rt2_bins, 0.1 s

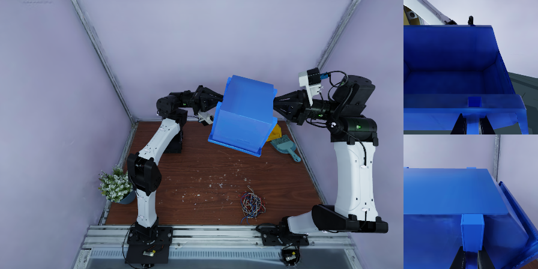R 279 -159 551, 30 95 -4, 95 -30 -6, 14. L 327 0 529, -27 -94 22, 96 -28 -6, 14. Camera -124 56 881, 64 2 -77, 1 -100 -1

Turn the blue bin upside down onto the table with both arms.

0 129 128 128 128 129 128 255 128 128 128 128 128 127 255
